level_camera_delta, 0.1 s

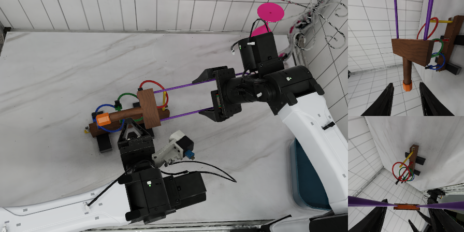R 103 587 330, -63 74 24, 24 49 -84, 73. L -56 566 229, -27 27 92, 7 96 -26, 47. Camera 849, 6 90 42, 100 -6 0

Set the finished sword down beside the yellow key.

R503493500503502499488 L500500500500500500501
